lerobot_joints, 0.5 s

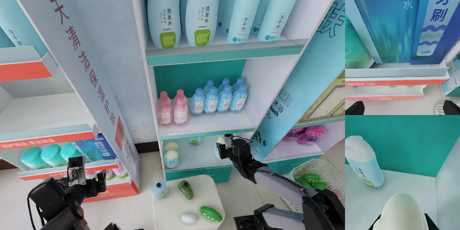R joints 17 70 32 10 7 2, 362 -229 144, 87 14 -48, 16 -99 1, 42. L joints 40 39 67 -67 32 24, 190 367 309, 84 1 -55, 1 -100 -1, 92. Camera -76 63 884, 68 -4 -73, -10 -99 -3
{"right_j1.pos": 16.6, "right_j2.pos": 70.1, "right_j3.pos": 32.4, "right_j4.pos": 9.5, "right_j5.pos": 7.0, "right_j6.pos": 2.3, "right_grip.pos": 46, "left_j1.pos": 39.5, "left_j2.pos": 39.2, "left_j3.pos": 66.5, "left_j4.pos": -66.6, "left_j5.pos": 32.2, "left_j6.pos": 24.2, "left_grip.pos": 100}

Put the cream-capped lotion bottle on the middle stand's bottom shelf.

{"right_j1.pos": 19.4, "right_j2.pos": 76.8, "right_j3.pos": 32.0, "right_j4.pos": 18.5, "right_j5.pos": 16.5, "right_j6.pos": 7.1, "right_grip.pos": 0, "left_j1.pos": 39.5, "left_j2.pos": 39.2, "left_j3.pos": 66.5, "left_j4.pos": -66.6, "left_j5.pos": 32.2, "left_j6.pos": 24.2, "left_grip.pos": 100}
